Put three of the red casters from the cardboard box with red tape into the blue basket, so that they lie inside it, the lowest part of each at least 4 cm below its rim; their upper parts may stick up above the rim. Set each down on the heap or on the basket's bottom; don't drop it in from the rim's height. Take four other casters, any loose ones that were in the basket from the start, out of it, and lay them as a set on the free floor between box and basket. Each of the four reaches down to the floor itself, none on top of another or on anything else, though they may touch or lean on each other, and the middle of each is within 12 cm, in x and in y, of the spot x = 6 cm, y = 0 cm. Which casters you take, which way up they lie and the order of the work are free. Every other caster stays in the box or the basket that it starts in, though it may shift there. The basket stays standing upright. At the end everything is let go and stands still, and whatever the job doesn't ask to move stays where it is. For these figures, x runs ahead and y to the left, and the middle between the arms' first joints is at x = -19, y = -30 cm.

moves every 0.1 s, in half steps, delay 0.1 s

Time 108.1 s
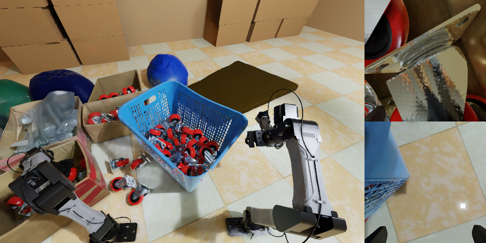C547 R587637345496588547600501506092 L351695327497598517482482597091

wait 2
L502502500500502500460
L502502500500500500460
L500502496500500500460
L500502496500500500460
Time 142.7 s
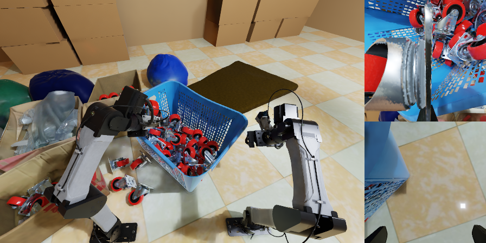C547 R587637345496588547600501506092 L462614351506576564503564423004

L572536537498520506497
L581542540495522508497
L568538531496518506497
L566546531493518508497
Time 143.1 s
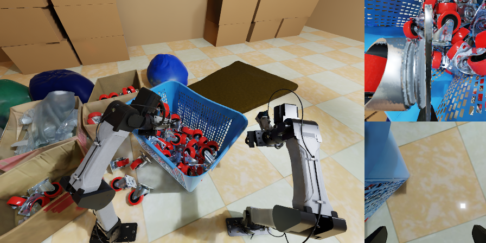C547 R587637345496588547600501506092 L471620356508579561493561421004

L568548529493520508497
L580556534493522508497
L568546529494520506497
L568550527494520506497
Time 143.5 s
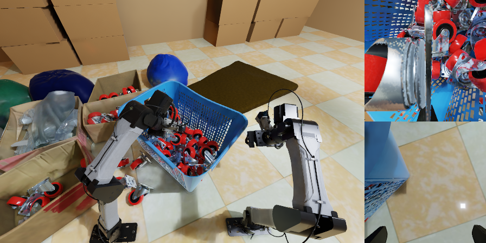C547 R587637345496588547600501506092 L479628360507582557483557420004

L568550525494520506497
L578558526494522506497
L569550521494520504497
L567558519492520503497
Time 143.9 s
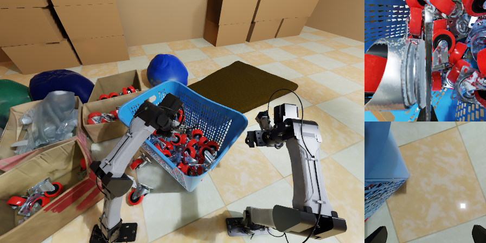C547 R587637345496588547600501506092 L487636363506584554474553419004

L567560519492520503497
L575566519492522503497
L565556515492518501497
L559566510490518501497
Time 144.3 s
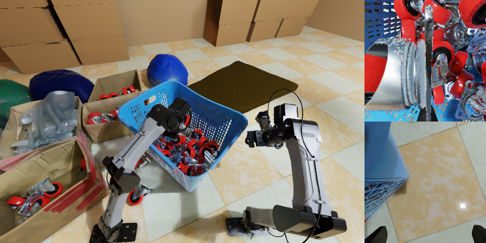C547 R587637345496588547600501506092 L493644366505587550466548420004

L556570508490518501497
L556584506488518503497
L544584497485516507497
L536596495483512507497
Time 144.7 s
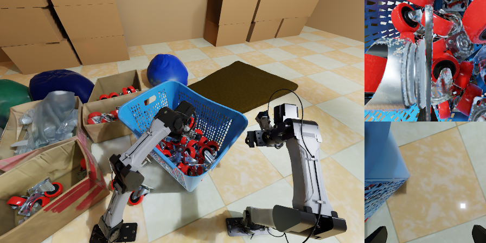C547 R587637345496588547600501506092 L499651369507587549461547421004

L528592494488510503497
L523584492488508501497
L513560483490508499497
L515530485494506496497
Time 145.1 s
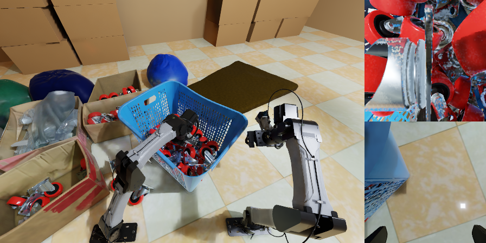C547 R587637345496588547600501506092 L501665370504590544456541420004

L509528485494504496497
L507530486494504498497
L507534488494504498497
L505536488492504497497
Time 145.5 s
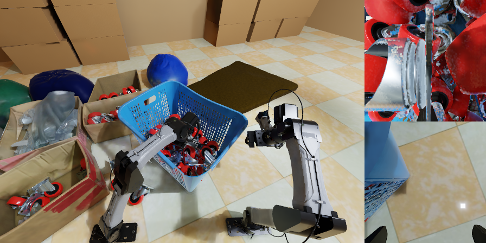C547 R587637345496588547600501506092 L503668369505589544455542421004

L503536490492502499497
L496530494
L496522498
L494518498
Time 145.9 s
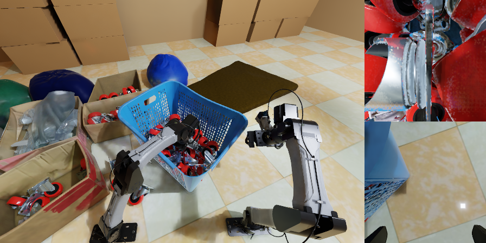C547 R587637345496588547600501506092 L504672367506591542453540421004

L490512497
L490510499
L490510499
L490510497
L490510497
L490510499
L490510499
L490510499
L490510497
L490510497
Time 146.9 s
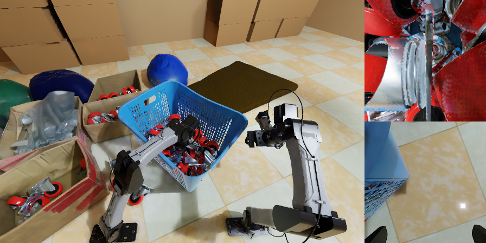C547 R587637345496588547600501506092 L505673367507590542453540421004

L490510499
L490510499
L490510497
L490510497
L490510497
L490510499
L490510499
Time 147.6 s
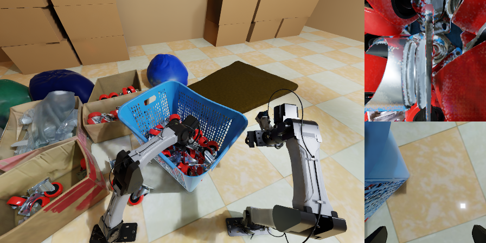C547 R587637345496588547600501506092 L505673367507590542454541421004

L490510497
L490510497
L490510499
L490510499
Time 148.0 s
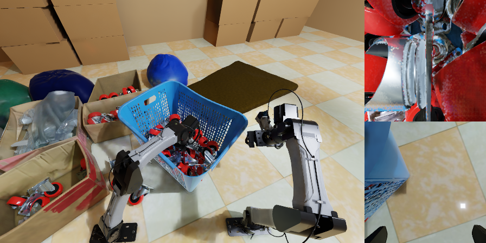C547 R587637345496588547600501506092 L505673367507590542454541421004

L490510499
L490510499
L490510499
L490510497496498502530
L492508497496498502530
L494508498496500502518
L503512492
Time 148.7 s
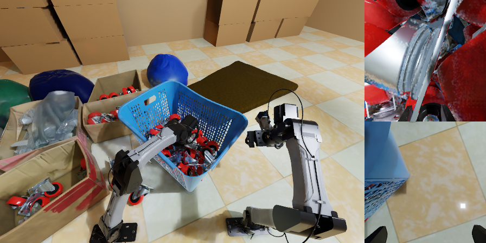C547 R587637345496588547600501506092 L503672368506590543455541421032

L507512488496504500500
L507512488494504500500
L507512488494504500500
L509512489494504500500
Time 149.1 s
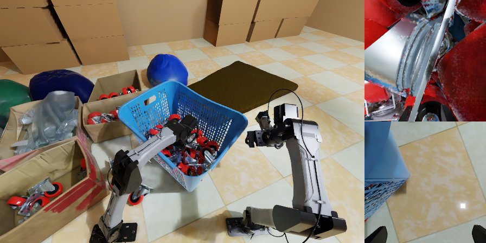C547 R587637345496588547600501506092 L502672369506590544456541421032

L506484478494504500500
L502456466494504500500
L493412457498502498500
L491378457505500492500
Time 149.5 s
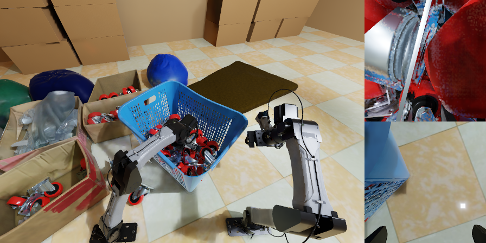C547 R587637345496588547600501506092 L500670366502591540455537419032

L474362464511496487500
L462368467513492483500
L444382470513490485500
L431392477511486487500
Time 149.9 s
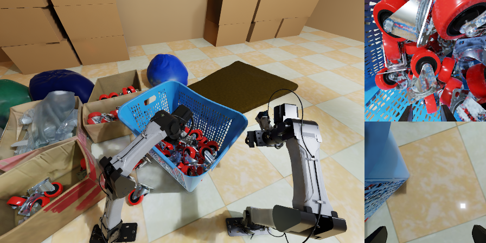C547 R587637345496588547600501506092 L493648360505588546461545420032

L419402482511484487500
L417406482513484485500
L409416478511482487500
L405420475511482487500
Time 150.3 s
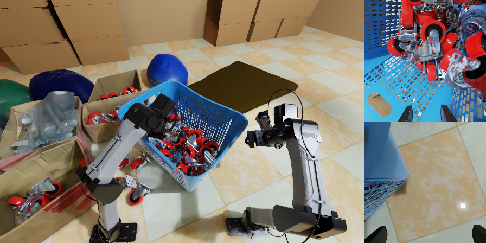C547 R587637345496588547600501506092 L476630357505584554473554420032

L415442478507484488500
L425464481503486490500
L435482481498490494500
L463502487492496495500
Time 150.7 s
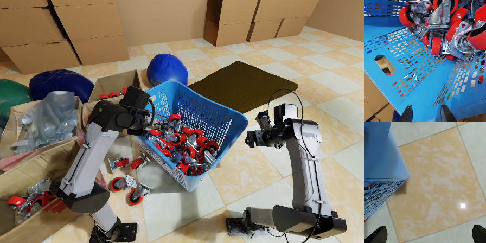C547 R587637345496588547600501506092 L458617354502578563488562423032

L463518487488496497500
L457530487484494497500
L443530484484492497500
L465524488486498497500
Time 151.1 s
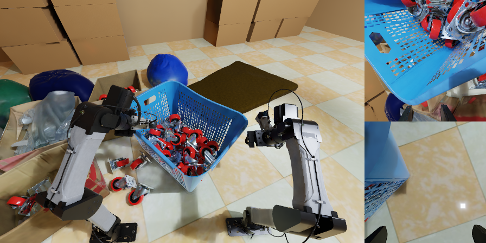C547 R587637345496588547600501506092 L446615351496578562497562422032

L465528486486498497500
L459538487482496497500
L445542486480494495500
L466536492484500495500
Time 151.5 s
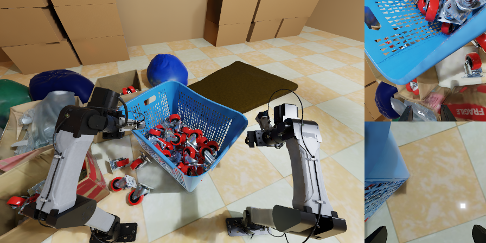C547 R587637345496588547600501506092 L434617348490580560506560421032

L469538490484500495500
L463542491482498495500
L448544492482494495500
L468538498486500493500
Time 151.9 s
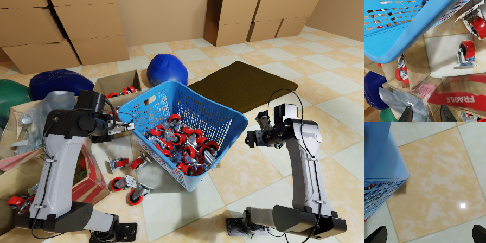C547 R587637345496588547600501506092 L422620345485582555515557419032

L468538498486500493500
L462540495486498493500
L448546494486494493500
L468538500489500491500
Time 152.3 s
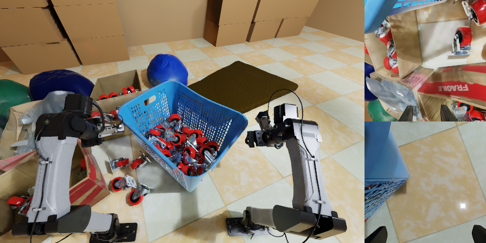C547 R587637345496588547600501506092 L411624342480585549523553418032

L468540500489500491500
L460542499489498491500
L448548494487494491500
L466542500489500491500
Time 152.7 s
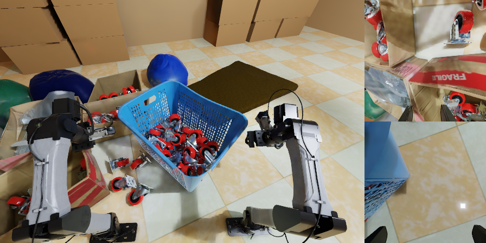C547 R587637345496588547600501506092 L401628338475586544532550419032

L466542502489500491500
L458544499491498491500
L446548494489496491500
L464542499491500489500
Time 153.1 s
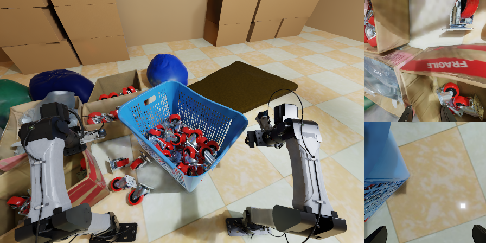C547 R587637345496588547600501506092 L390632335471588538540547421032

L464542501491500489500
L456550503491498489500
L444558498489496489500
L462554503489500487500
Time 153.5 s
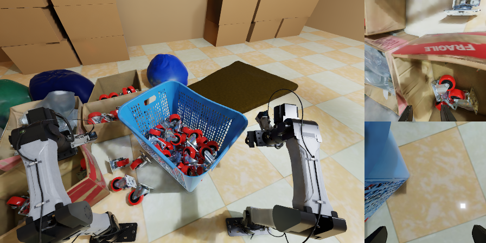C547 R587637345496588547600501506092 L380636331468589533547545424032

L460556505489500485500
L452560505491498485500
L438566500489494485500
L458560505491500485500
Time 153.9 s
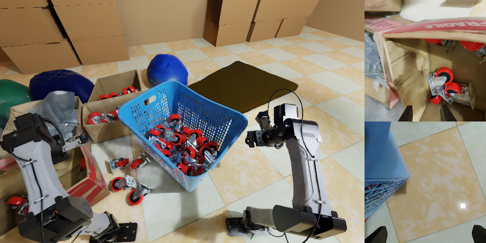C547 R587637345496588547600501506092 L370640327465590528554543428032

L458560505491500485500
L452562501491498487500
L438568496491494485500
L456564501491500485500
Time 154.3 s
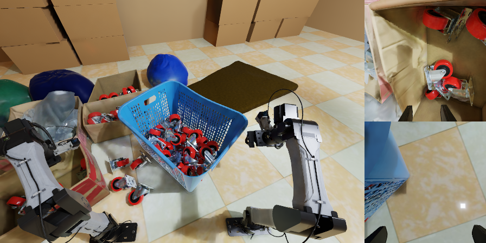C547 R587637345496588547600501506092 L360645323463590522560541432032

L454564501491500485500
L448564498493498487500
L436572492493494487500
L454566497493496485500
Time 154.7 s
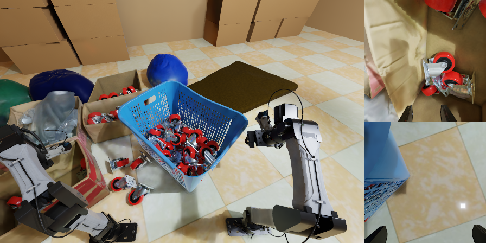C547 R587637345496588547600501506092 L350649320462591518565540436032

L454568495491498485500
L446568492493496487500
L437572488493492487500
L452566493493496487500
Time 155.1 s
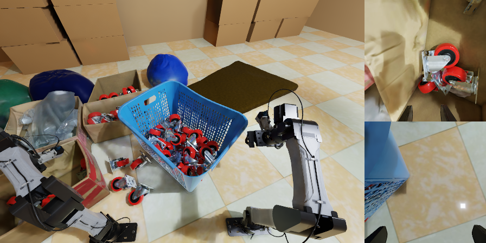C547 R587637345496588547600501506092 L341655316462592513571538441032

L460560497493498487500
L464552499495500490500
L462550499497500492500
L466546504499502492500
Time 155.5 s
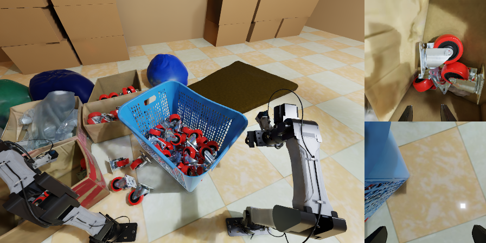C547 R587637345496588547600501506092 L334661312463593508575535444032

L474542506499502492500
L477542508497504490500
L479540511497504490500
L479536511499504492500
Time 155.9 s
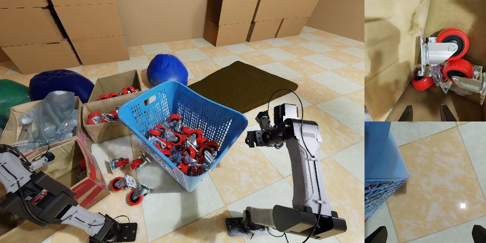C547 R587637345496588547600501506092 L331663310463593506577535447032

L477532512498504494500
L477530512500504494500
L481530515500504494500
L485528517500506494500
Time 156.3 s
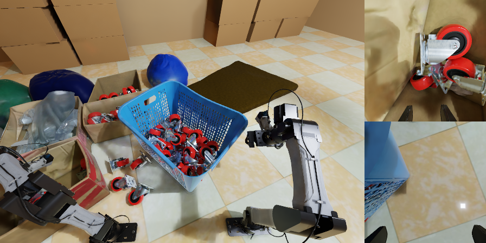C547 R587637345496588547600501506092 L328665309463593505578534448032

L489524519501506492500
L491526517501508492500
L491526517501508492500
L493526518501508492500
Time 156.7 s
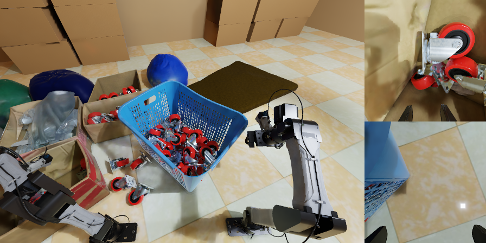C547 R587637345496588547600501506092 L328665308462593505578535448032

L495526520501508492500
L495526520499508492500
L495526520499508492500
L495526520501508492500
L495526520501508492500
L495526520501508492500
L495526520501508492500
L495526520501508492500
L495526520501508492500
L495522518501506492500
L499512516502506496500
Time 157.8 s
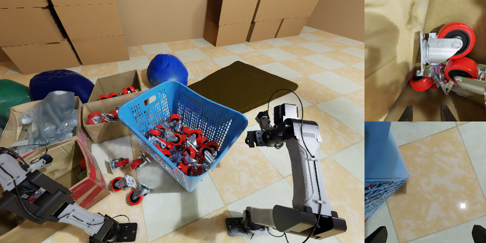C547 R587637345496588547600501506092 L327667308464593504579532447032

L501502514502504498500
L503500512
L503498512
L503500510
L503500510
L503500510
L503500510
L503500510
L503500508
L482520501505506492500
L462540493507508488500
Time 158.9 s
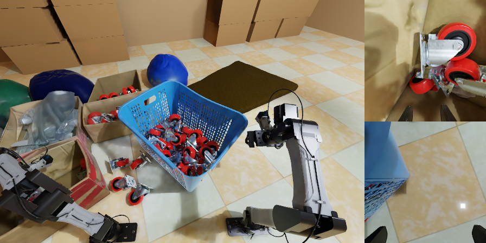C547 R587637345496588547600501506092 L326668309465594504578532447032

L453556489509508485500
L453566487509508485500
L458560497509510487500
L466552504509510491500
